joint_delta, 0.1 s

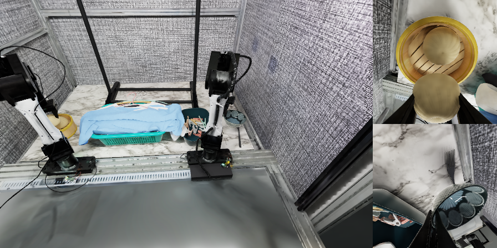R joints -20 88 60 -66 11 10, 213 -414 99, -14 -15 -98, -48 -85 20, 6. L joints 34 89 65 -68 0 8, 211 448 111, -4 -2 -100, 43 -90 0, 58. Camera -496 -160 669, 75 -6 -66, -8 -100 0

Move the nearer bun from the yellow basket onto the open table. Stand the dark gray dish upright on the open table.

R502489513493515503494 L498487502503501503486
